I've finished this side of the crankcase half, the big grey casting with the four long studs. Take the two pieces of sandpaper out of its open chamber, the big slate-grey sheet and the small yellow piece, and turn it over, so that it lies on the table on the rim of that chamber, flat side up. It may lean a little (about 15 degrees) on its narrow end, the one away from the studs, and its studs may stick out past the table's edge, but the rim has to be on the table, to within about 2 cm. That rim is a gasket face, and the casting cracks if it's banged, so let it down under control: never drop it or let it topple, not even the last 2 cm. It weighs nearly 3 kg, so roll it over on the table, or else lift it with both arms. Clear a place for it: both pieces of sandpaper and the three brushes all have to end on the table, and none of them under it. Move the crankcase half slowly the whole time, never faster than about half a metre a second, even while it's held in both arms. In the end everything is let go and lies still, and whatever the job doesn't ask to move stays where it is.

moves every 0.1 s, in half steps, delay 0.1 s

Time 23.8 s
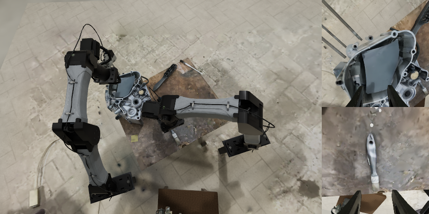C570 R497700295504600501590496543047 L434680345523596518597480486037

R505474480498492506500
R503476484500494506500
R503476484500494506500
R503476484500494506500
R503476484500494506500
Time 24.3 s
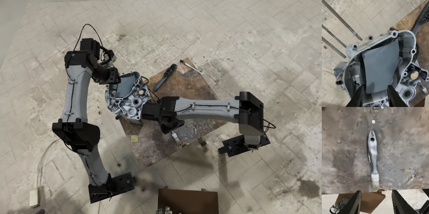C570 R498699293504600501589496545047 L434680345523596518597480486037

R504480489499496504500
R503488492
R501498496
hold
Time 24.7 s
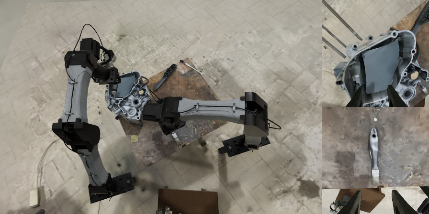C570 R498697292502600502589497546047 L434680345523596518597480486037

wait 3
R499522497 L494520500496498501500
R498542499499498502500 L488538498491496501500
R501568498 L486556497485496501500
R503578499 L487572496480496502500
